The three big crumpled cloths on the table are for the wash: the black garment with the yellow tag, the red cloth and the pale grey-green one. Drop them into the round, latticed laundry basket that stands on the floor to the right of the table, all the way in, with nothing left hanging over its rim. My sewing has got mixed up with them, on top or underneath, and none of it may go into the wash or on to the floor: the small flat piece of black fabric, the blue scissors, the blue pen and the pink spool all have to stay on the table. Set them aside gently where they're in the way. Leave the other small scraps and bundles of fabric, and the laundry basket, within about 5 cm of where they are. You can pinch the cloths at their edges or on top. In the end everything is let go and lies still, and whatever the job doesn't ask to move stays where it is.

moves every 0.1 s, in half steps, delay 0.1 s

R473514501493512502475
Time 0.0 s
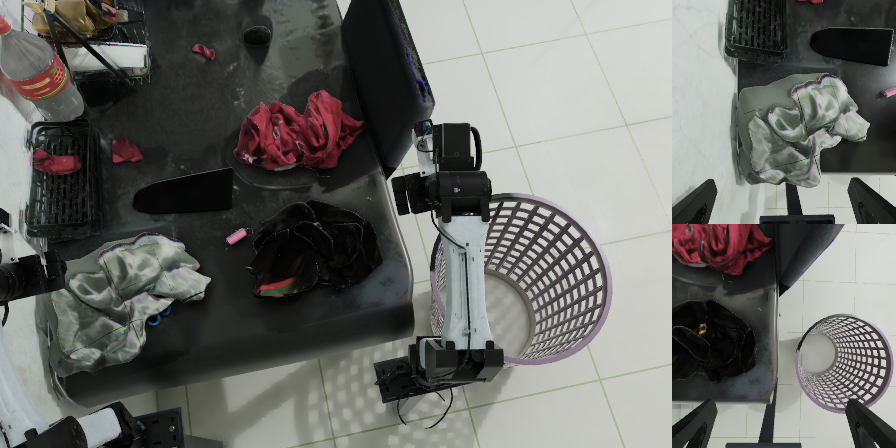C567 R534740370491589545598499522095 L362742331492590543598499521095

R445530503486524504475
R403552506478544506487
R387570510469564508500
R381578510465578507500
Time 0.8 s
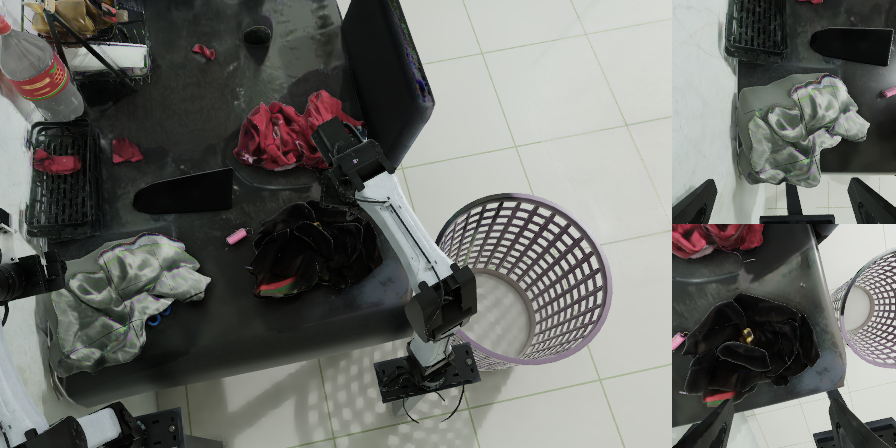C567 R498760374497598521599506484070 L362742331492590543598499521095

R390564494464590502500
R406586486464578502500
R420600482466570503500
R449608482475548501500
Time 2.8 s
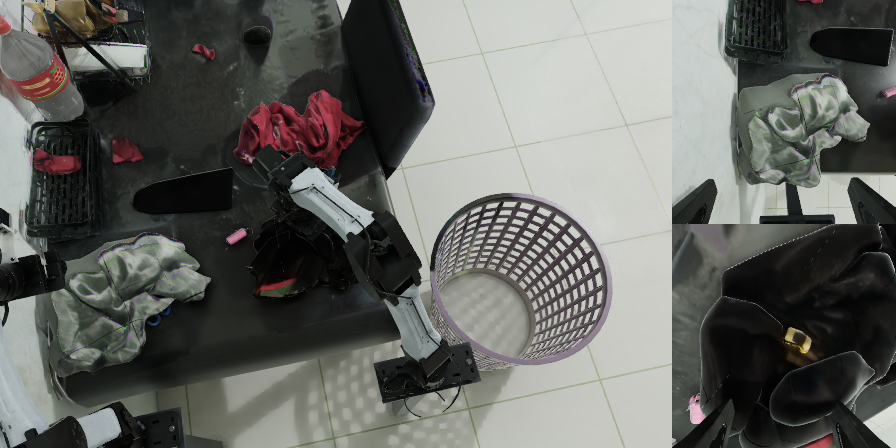C567 R474796375499600502576502435070 L362742331492590543598499521095

R483614508493502496500
R483614508493502496500
R483612508495502496460
R483610508494502498460
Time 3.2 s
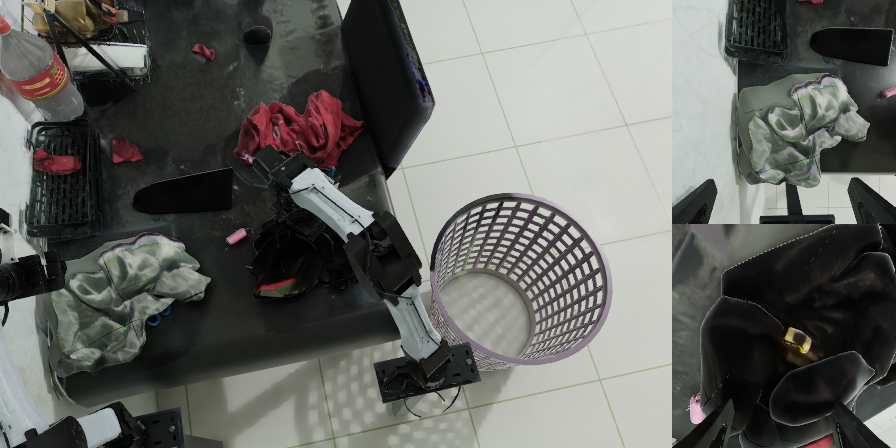C567 R474796375499600502576502435070 L362742331492590543598499521095

R474616511494500498460
R485624502490500493460
R486608504491502495476
R478614506490500497493
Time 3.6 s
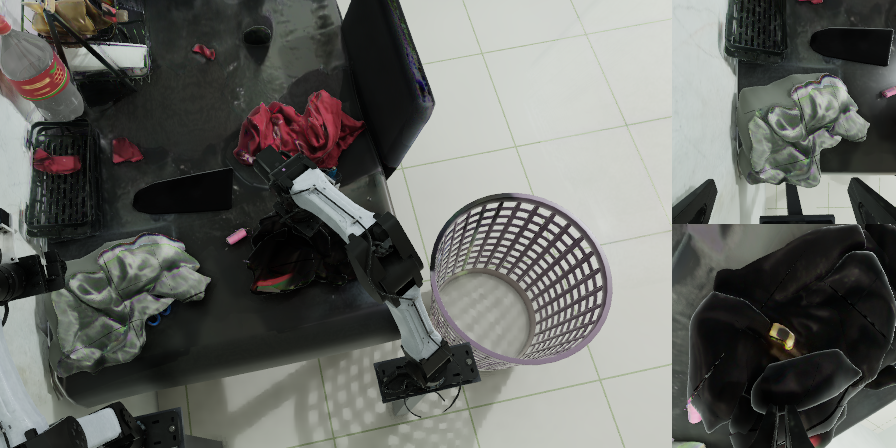C567 R475795375499600502576502435003 L362742331492590543598499521095

R482612503491500495500
R482612503489500495500
R485608502489500495500
R489568503492502498500
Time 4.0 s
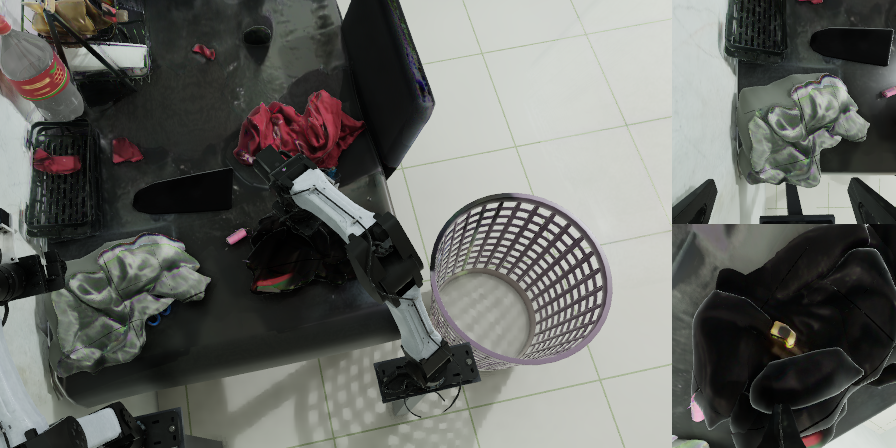C567 R474795375498600502576503435000 L362742331492590543598499521095

R491528502496502499500
R496480499499502502500
R499430498503502505500
R504380495504500507500
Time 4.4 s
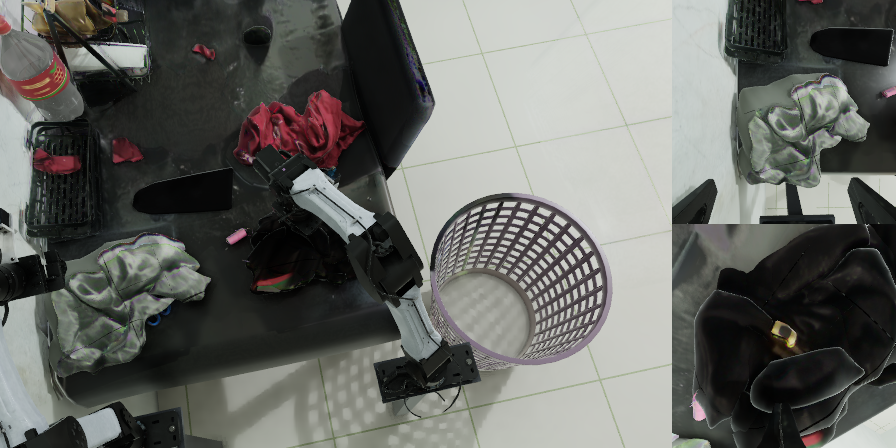C567 R474794375497600503576504435000 L362742331492590543598499521095

R510338488506500508500
R524314474510500509500
R537306456510500509500
R546310446518500516500
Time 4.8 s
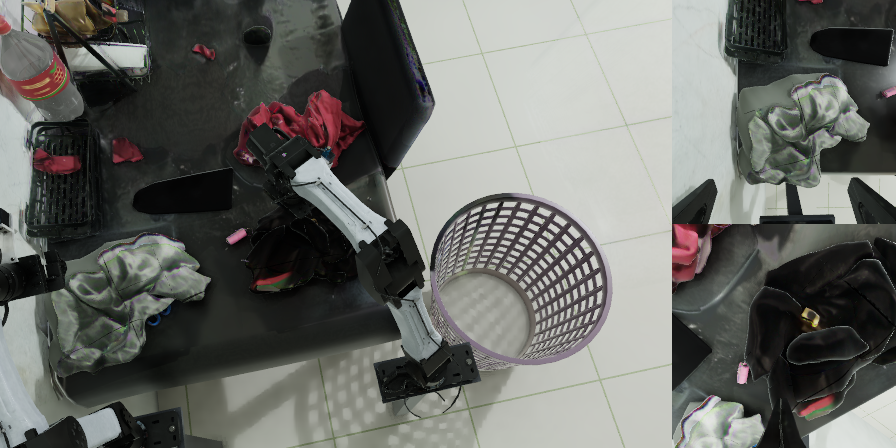C567 R470778379490599510575514435000 L362742331492590543598499521095

R546314446525500522500
R546334446528500525500
R540346455530500527500
R531378463525500522500
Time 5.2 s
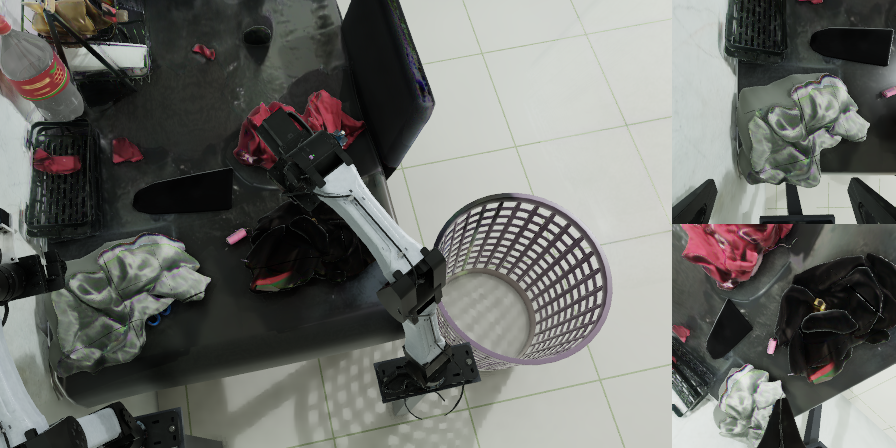C567 R474747375475593527571536440000 L362742331492590543598499521095

R525402470520500518500
R519438478512500510500
R516464482505500505500
R515474483
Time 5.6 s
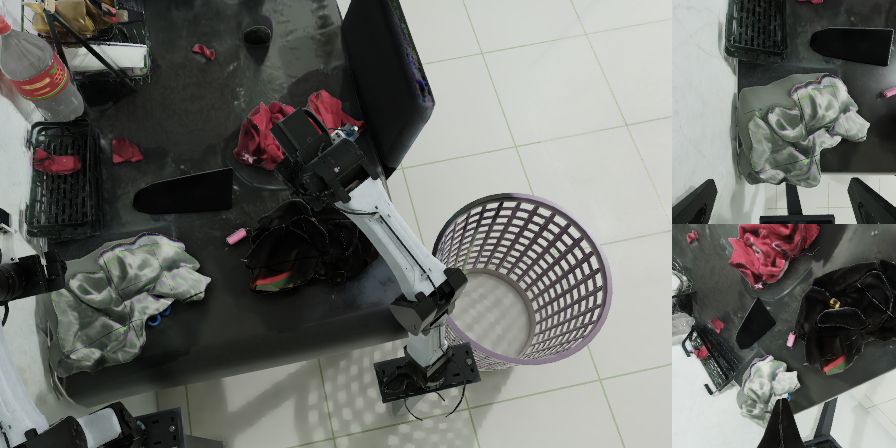C567 R476734372468588536568548444000 L362742331492590543598499521095

R515476483
R515476483
R515476483
R513480485
R511484489
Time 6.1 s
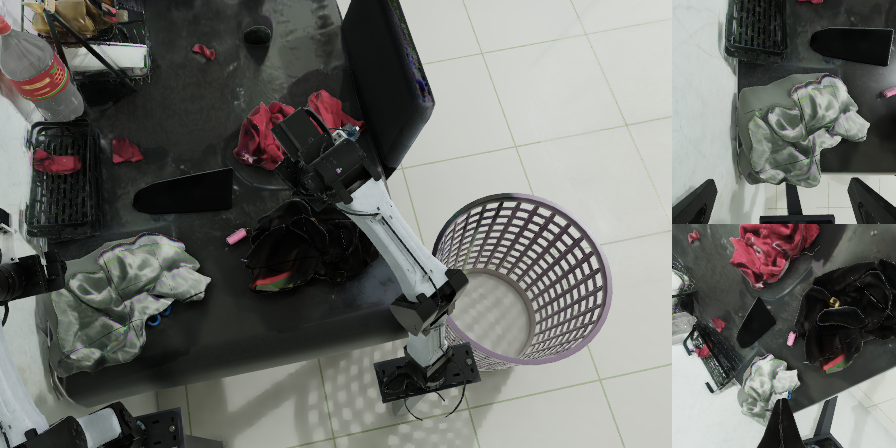C567 R476733371467587536567548444000 L362742331492590543598499521095

R508490492
R502496499
hold
R499504504
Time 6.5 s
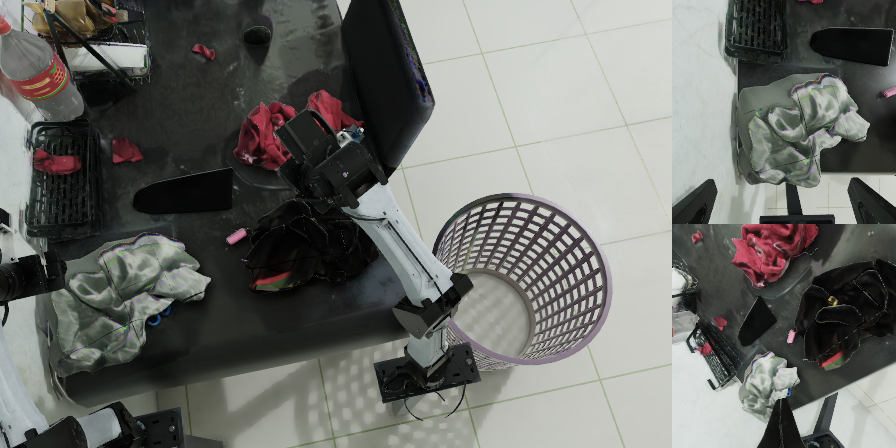C567 R478731370467587537567549445000 L362742331492590543598499521095

R499504504
R499502504
R499502504
R499502504
R497502503
R498502501
R498502501
R498502501
R498502501
R498502501
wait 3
R497518503500482492540
R496534505500464485540
R496560507499438475540
R493584509497416466531
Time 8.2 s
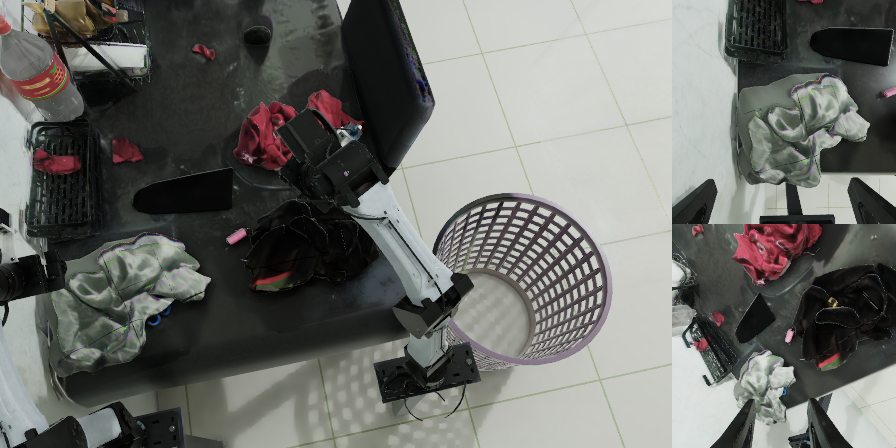C567 R478732370466587535573548451043 L362742331492590543598499521095

R489600509497402460523
R488608507497394458508
R493608502495390457500
R498604499495388457500
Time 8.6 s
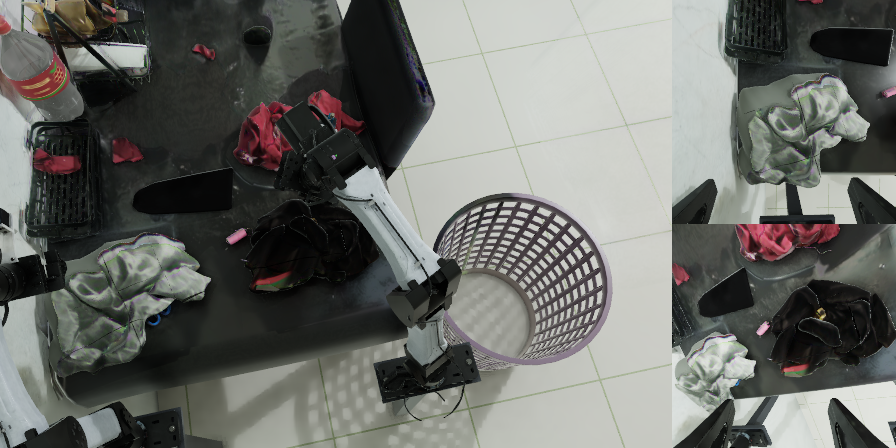C567 R477743372470593522593533487069 L362742331492590543598499521095

R502604499493388457500
R504604495492388456500
R508602494492388456500
R508596492494388455500
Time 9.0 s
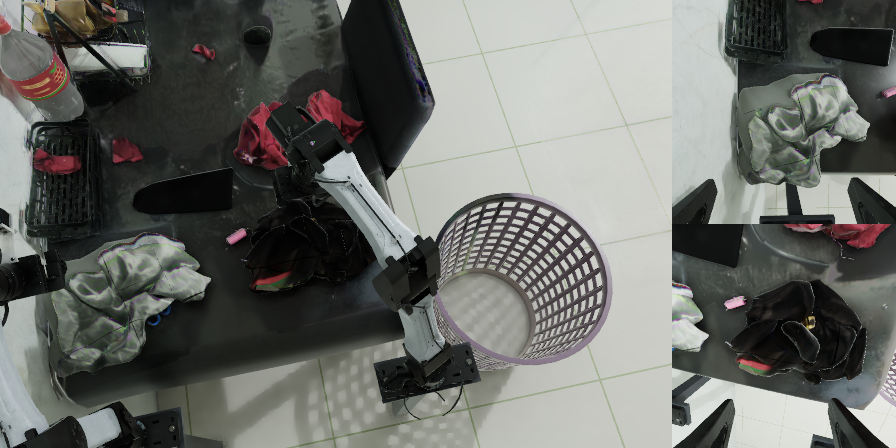C567 R475758374480598508592516536069 L362742331492590543598499521095

R512604495495398459500
R510614493494408461500
R508632494494436469500
R501644504497460481500
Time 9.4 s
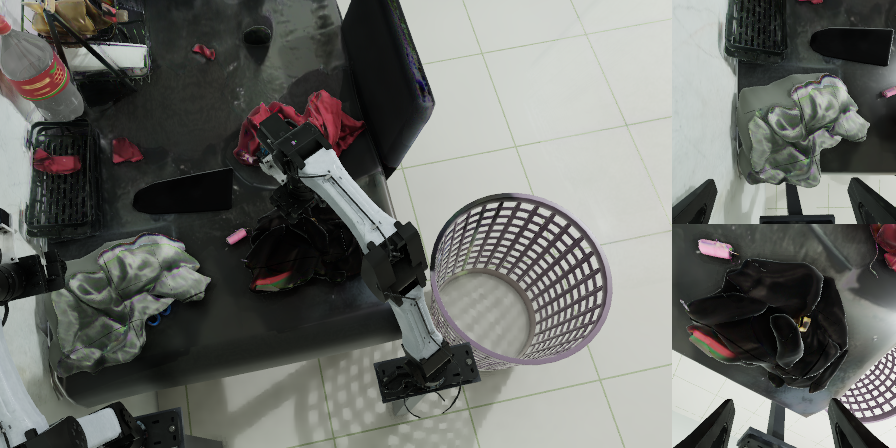C567 R476772373495600499568504573069 L362742331492590543598499521095

R497636512501478490500
R491620516504486495500
R486604519505490497500
R487600515503492497500
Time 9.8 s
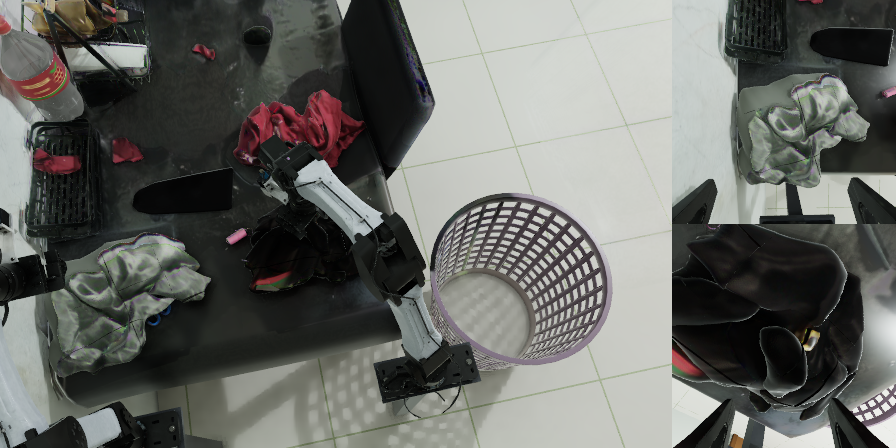C567 R476790373500600498560502580069 L362742331492590543598499521095

R493598509501494496500
R496594505500494494500
R498592501498496493500
R498602501498496493500
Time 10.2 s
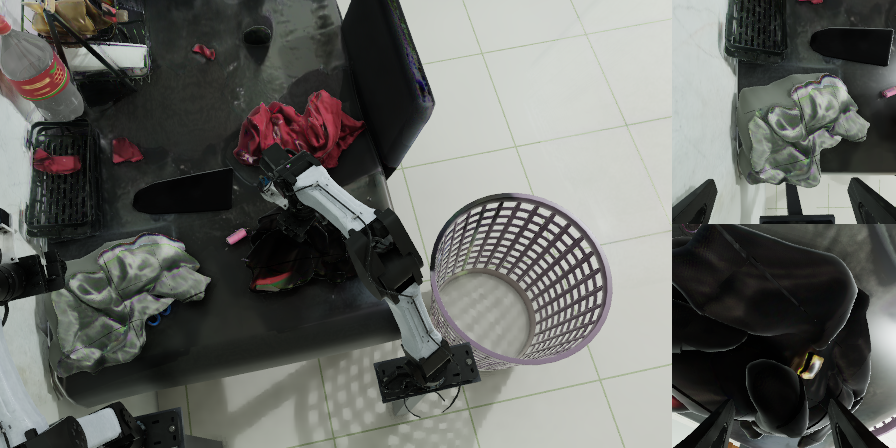C567 R475798375499600499559501581069 L362742331492590543598499521095

R499598502498496493500
R498594501498496493500
R498594501496498493500
R498594501496498493500
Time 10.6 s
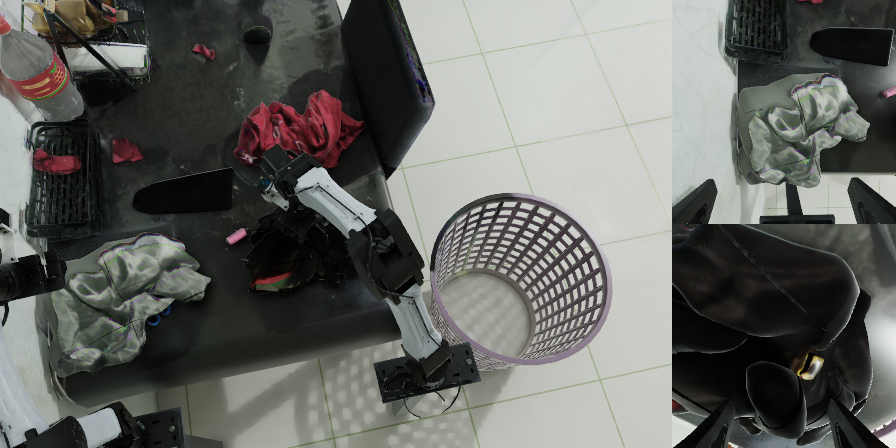C567 R475798375498600500559501581069 L362742331492590543598499521095

R498592501496498493500
R498594501496498493500
R498594501496498493500
R498594501496498493500
R498594501483498501460
R496592499470496512460
R498594499471496508460
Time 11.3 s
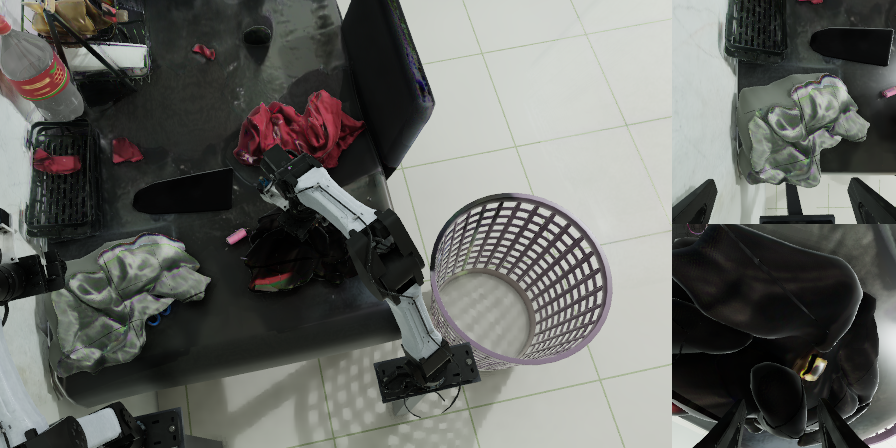C567 R475798375496600500558503581043 L362742331492590543598499521095

R497598489472496503467
R500602485476498495473
R505612481477500492485
R505612481478502490486
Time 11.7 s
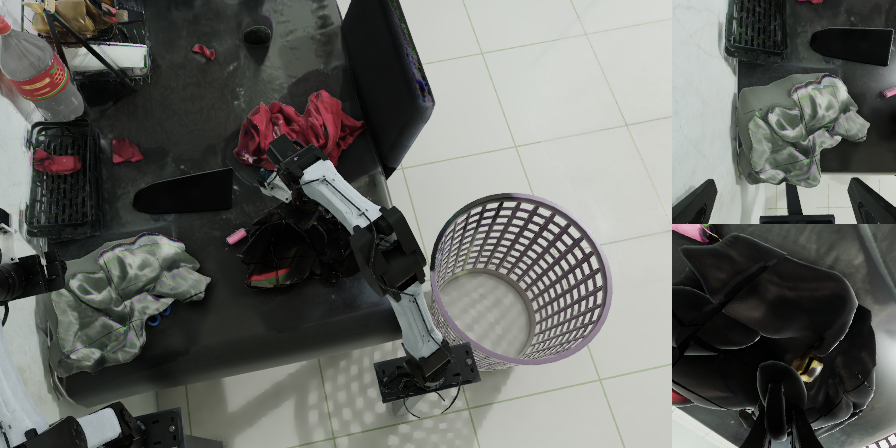C567 R474796377489599497556508583014 L362742331492590543598499521095

R505612481478502490486
R505612481478502490486
R507612481478502490490
R507612481478502490490
R505612481478502490490
R505612481478502490490
R507612481478502490490
R507612481478502490490
R505612481478502490490
R507576481481502493490
R507538483485502496490
R506488485490502499490
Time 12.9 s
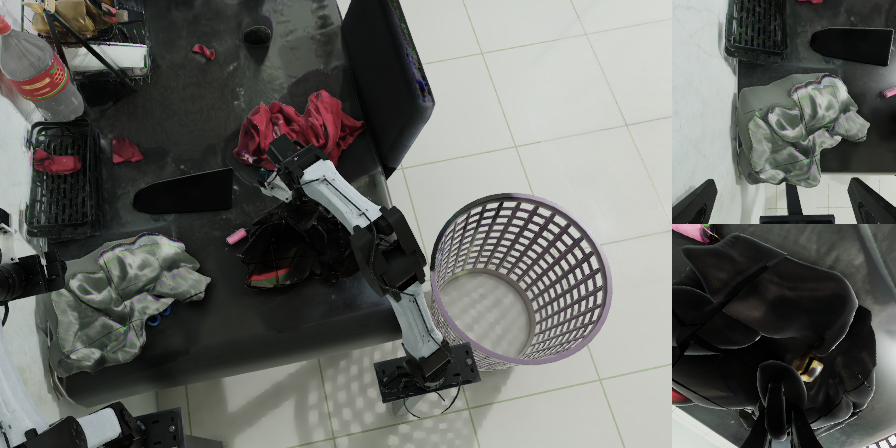C567 R474796377489599497556508583014 L362742331492590543598499521095

R506438487495502505490
R505392489500500508490
R501352490506500514489
R502322484514498518492
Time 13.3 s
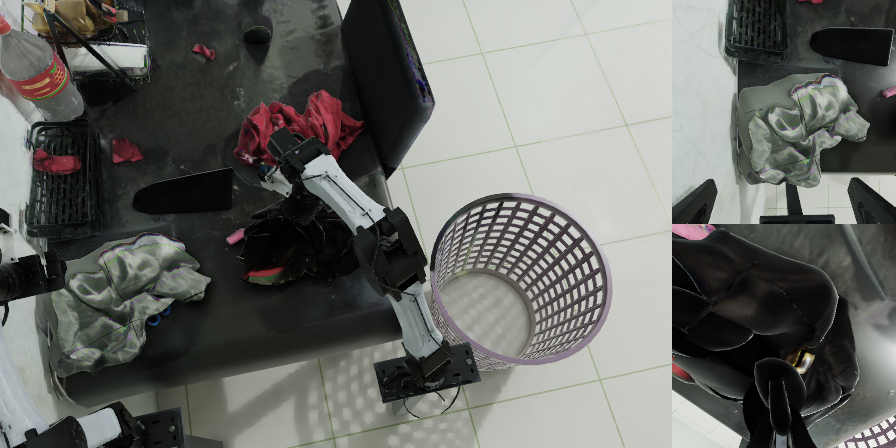C567 R474791378489599497556509582009 L362742331492590543598499521095

R509306476519498522492
R518300466525498528492
R523302461532498534492
R500500500500500500492
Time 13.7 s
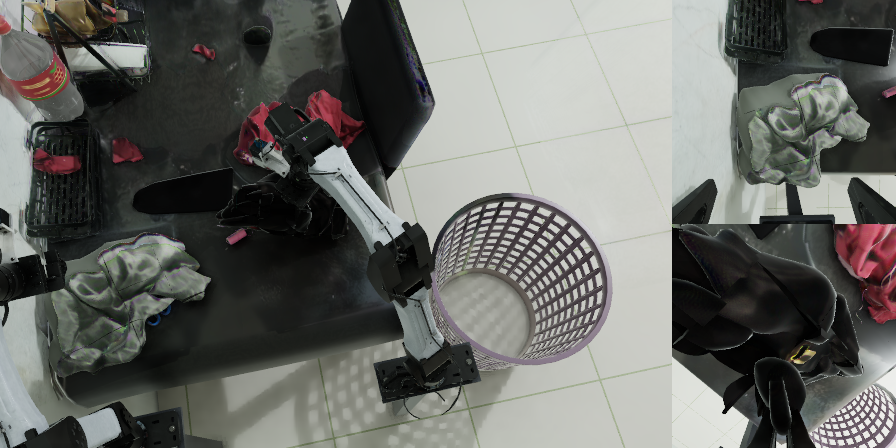C567 R473763379478597510556504583008 L362742331492590543598499521095

R500500500500500500492
R492530508495500496492
R495510503
R496494499
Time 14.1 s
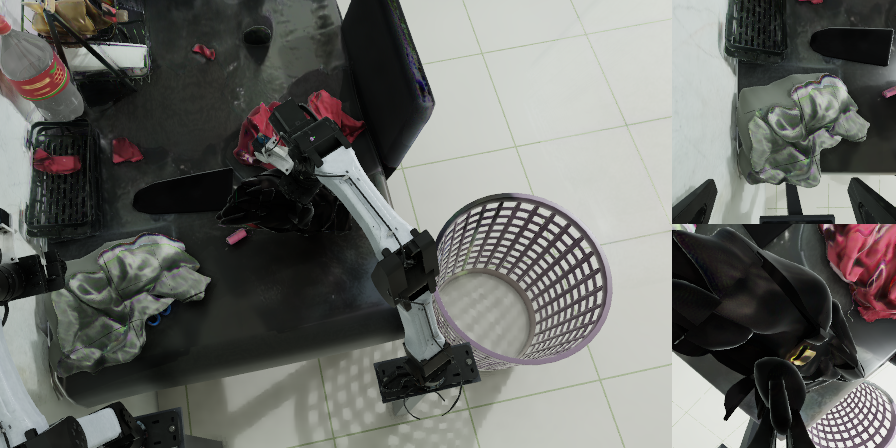C567 R474761379478597511556503583008 L362742331492590543598499521095

R496494501
R496494501
R496492501
R496492501
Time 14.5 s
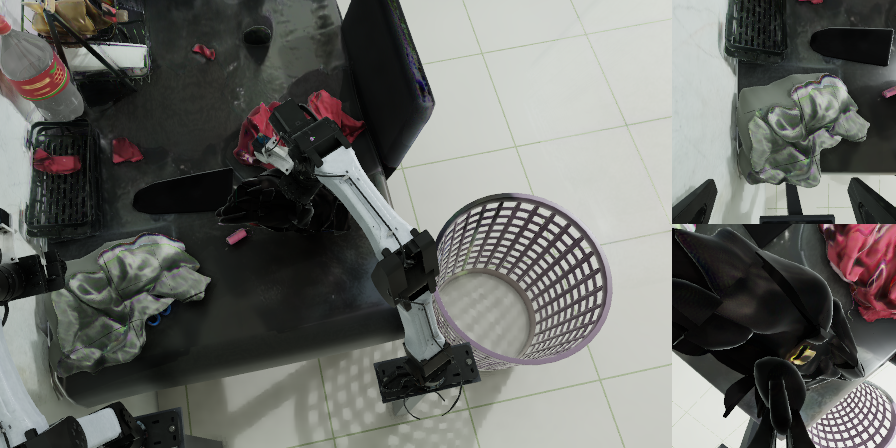C567 R474761379478597511556503583008 L362742331492590543598499521095

R496492501
R498492501
R498490501
R498488501
R498488499
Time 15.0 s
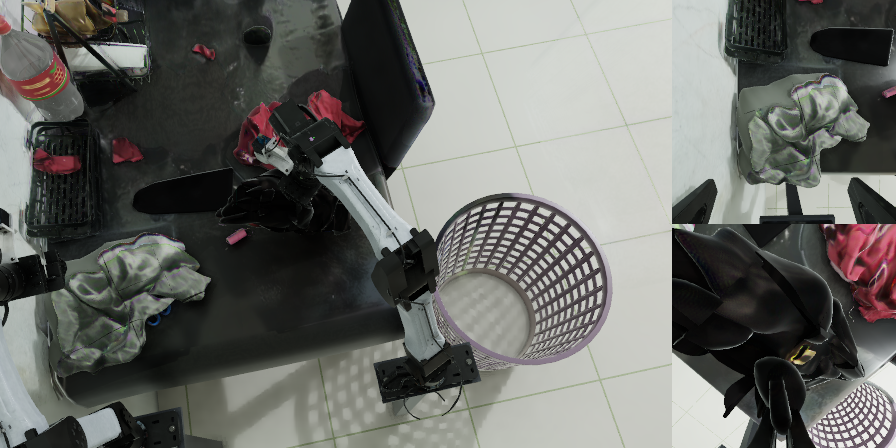C567 R474761379478597511556503583008 L362742331492590543598499521095

R500488500
R500490500
R501492498
hold
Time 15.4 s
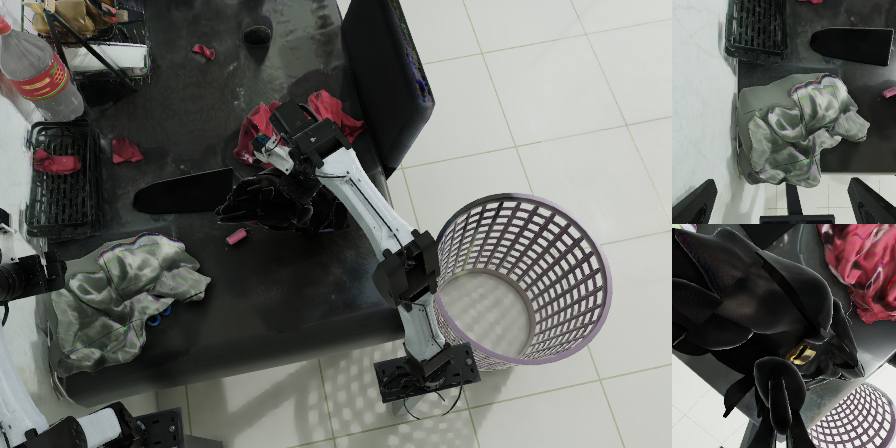C567 R474760379477597512556503583008 L362742331492590543598499521095

hold
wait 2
R506468493507500506492
R512434487515500513492
R535388479530500525492
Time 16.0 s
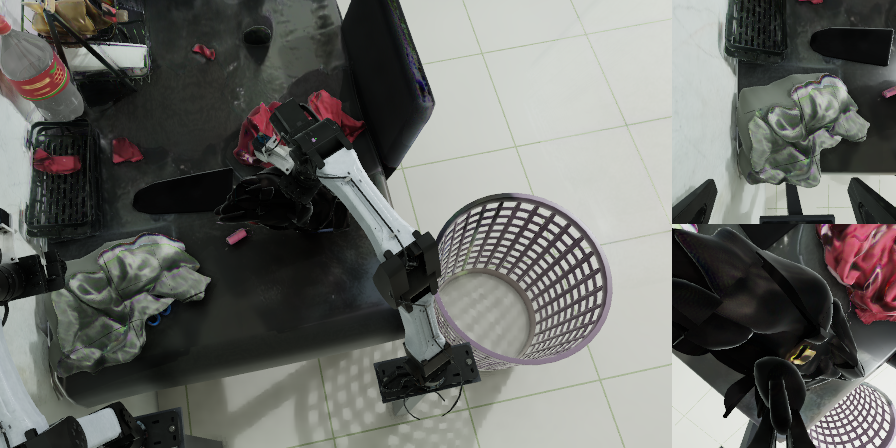C567 R474759379476596514556502583008 L362742331492590543598499521095

R554354471542498535492
R584370482538518527492
R598400498530538519492
R615456518514554508492
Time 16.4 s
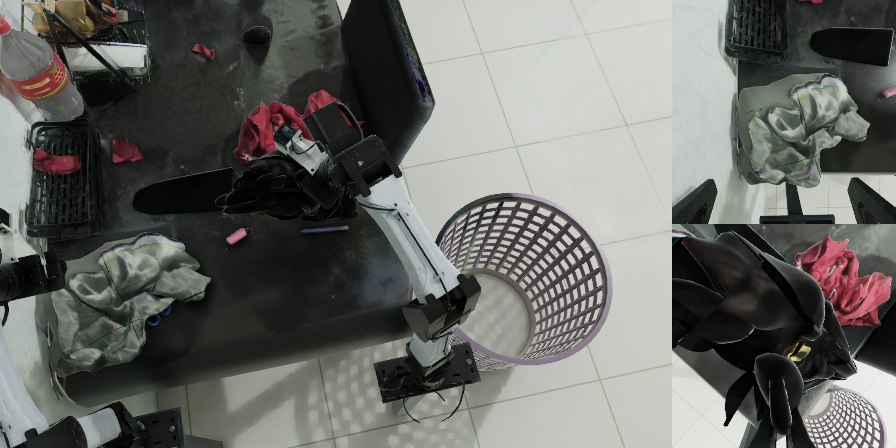C567 R486736373464586535561494579008 L362742331492590543598499521095

R632498533503568503492
R651516538502576501492
R662516537504580501492
R666508532508578502492
